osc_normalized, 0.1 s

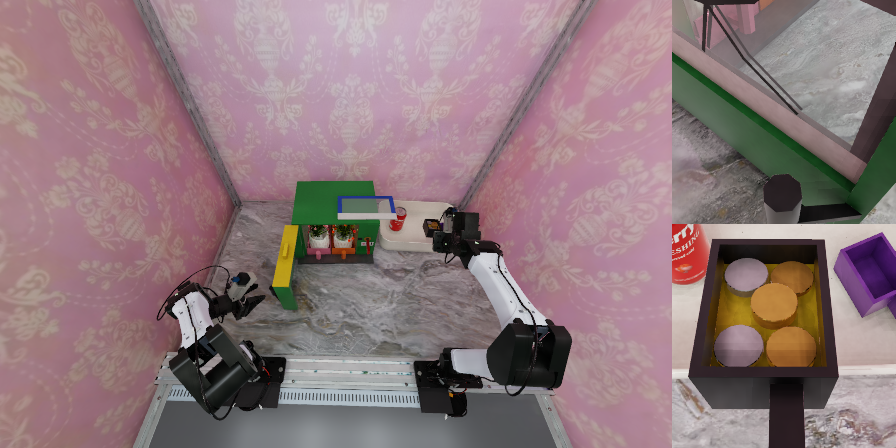R 387 -322 208, 67 -6 -74, -7 -100 2, 12. L 199 305 150, 56 -66 -51, -76 -65 1, 47. Camera -100 40 889, 63 2 -78, 2 -100 0

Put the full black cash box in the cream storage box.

[0.054, -0.017, -0.008, -0.003, 0.019, -0.004, 1.00, 0.000, 0.000, 0.000, 0.000, 0.000, 0.000, -0.03]
